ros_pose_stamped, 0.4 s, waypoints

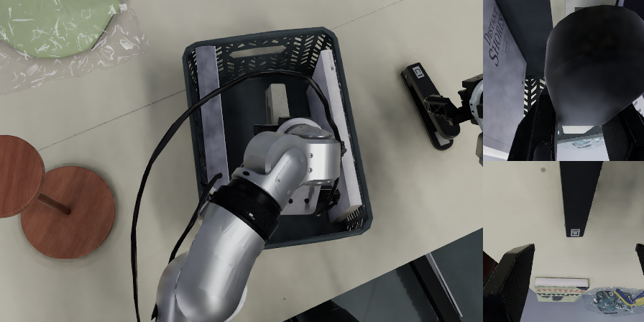R 302 -357 101, 46 -1 -89, 4 100 1, 71. L 333 -98 137, 41 -1 -91, 35 93 15, 25. Camera 151 37 833, 24 -10 -97, -39 -92 0
right_pose: {position: {x: 0.3018, y: -0.3570, z: 0.1010}, orientation: {x: 0.021, y: 0.971, z: -0.002, w: 0.238}}
right_gripper: {position: 0.0713}
left_pose: {position: {x: 0.3326, y: -0.0979, z: 0.1369}, orientation: {x: 0.189, y: 0.959, z: 0.038, w: 0.208}}
left_gripper: {position: 0.0249}

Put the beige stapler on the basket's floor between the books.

right_pose: {position: {x: 0.3017, y: -0.3570, z: 0.1010}, orientation: {x: 0.021, y: 0.971, z: -0.002, w: 0.238}}
right_gripper: {position: 0.0722}
left_pose: {position: {x: 0.3445, y: -0.0802, z: 0.0759}, orientation: {x: 0.201, y: 0.956, z: 0.066, w: 0.201}}
left_gripper: {position: 0.0102}
